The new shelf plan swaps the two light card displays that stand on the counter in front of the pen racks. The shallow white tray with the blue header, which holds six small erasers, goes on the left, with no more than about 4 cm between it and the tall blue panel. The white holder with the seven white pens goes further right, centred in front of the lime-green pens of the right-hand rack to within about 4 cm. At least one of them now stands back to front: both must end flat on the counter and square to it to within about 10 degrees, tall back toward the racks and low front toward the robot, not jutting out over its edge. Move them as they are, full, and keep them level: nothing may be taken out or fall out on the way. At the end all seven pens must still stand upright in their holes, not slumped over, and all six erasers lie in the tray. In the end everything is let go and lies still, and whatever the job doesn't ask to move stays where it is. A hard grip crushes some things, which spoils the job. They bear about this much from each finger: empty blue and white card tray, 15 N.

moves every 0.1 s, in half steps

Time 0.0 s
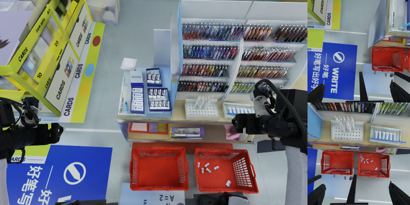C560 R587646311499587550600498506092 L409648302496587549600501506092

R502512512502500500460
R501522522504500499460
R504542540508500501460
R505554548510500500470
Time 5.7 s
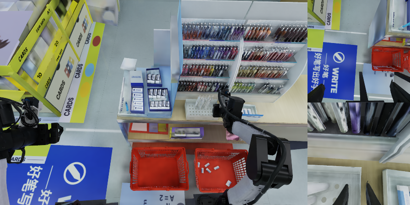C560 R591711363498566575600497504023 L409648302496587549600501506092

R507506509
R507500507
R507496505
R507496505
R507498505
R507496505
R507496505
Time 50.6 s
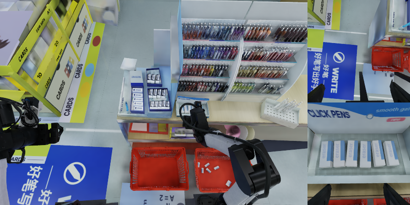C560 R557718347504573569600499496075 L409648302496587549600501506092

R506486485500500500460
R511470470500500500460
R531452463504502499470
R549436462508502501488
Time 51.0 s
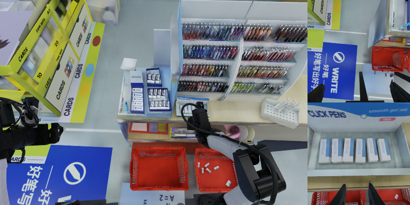C560 R560714344505573568600498495028 L409648302496587549600501506092

R571452475506504499494
R579472488504504499500
R576490494502502498500
R574494494502500498500
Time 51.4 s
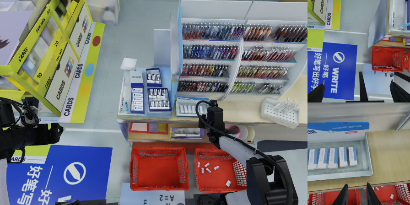C560 R573709345509571570599498489025 L409648302496587549600501506092

R571488499504498497500
R571484503504498499500
R545484501504496499500
R544478507508496499500
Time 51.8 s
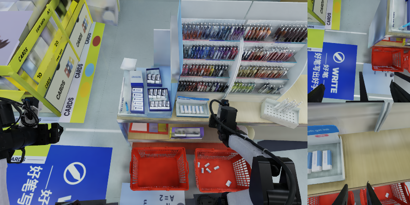C560 R587709345513571569599497485025 L409648302496587549600501506092

R551474514508496499500
R570470519510500498500
R546474519510498498500
R543482518506498499500
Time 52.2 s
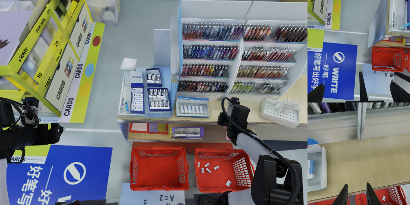C560 R598706347515569571598496482025 L409648302496587549600501506092

R551488518504498499500
R572484521506500499500
R547488515
R543490514504496499500
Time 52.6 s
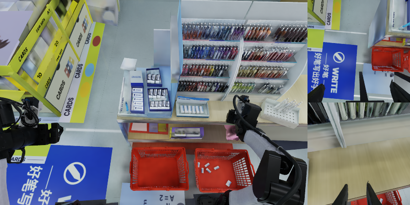C560 R609704350518567572598496479025 L409648302496587549600501506092

R549488519504498499500
R570484519506500499500
R547488513
R545490513502498500500
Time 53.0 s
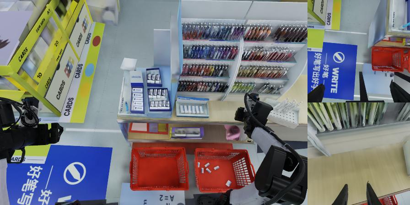C560 R620702352521566573597496476025 L409648302496587549600501506092

R551490518502498500500
R570486521504502499500
R549490513
R545490513504498499500
